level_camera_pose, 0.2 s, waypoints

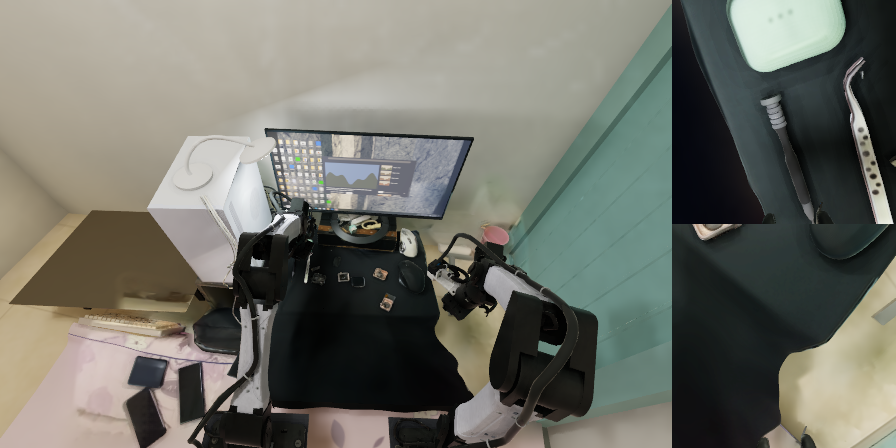R 295 776 344, -15 97 20, 79 0 61, 12. L -143 861 564, -10 97 20, 90 17 -39, 15. Camera 930, -1 78 63, 100 1 0
R574694336485597520579500561012 L464715391490597520590517461015

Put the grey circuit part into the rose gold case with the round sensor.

R574694336484597520579500561011 L468709390497598521578515440015
